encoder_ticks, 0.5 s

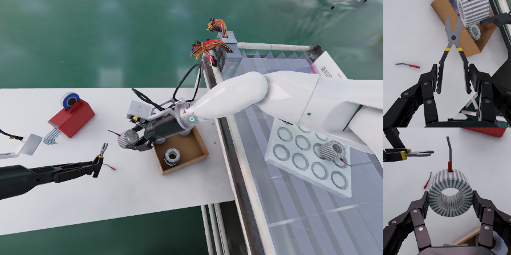R joints 97 -65 -96 71 111 37 -143, 399 99 159, 7 69 -72, 98 -17 -7, 62. L joints -50 20 68 -59 20 56 -13, 311 208 148, 33 -73 -60, -36 -69 63, 46. Camera 147 -4 717, 46 -18 -87, -9 -98 15
3152,1305,959,2856,3312,2471,425,62,1484,2278,2819,1374,2273,2687,1903,46

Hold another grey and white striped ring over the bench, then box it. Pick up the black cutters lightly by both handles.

3096,1272,992,2815,3322,2454,331,45,1484,2278,2819,1374,2273,2687,1903,43
